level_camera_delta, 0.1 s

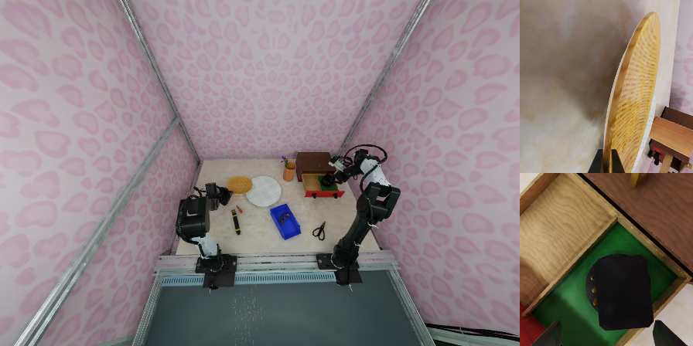R 458 730 572, -35 88 32, 73 5 68, 65. L -192 830 528, 43 59 69, 27 -81 52, 6. Camera 887, 0 77 64, 100 1 0

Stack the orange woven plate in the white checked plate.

R499479480501516497501 L535462518514508497494
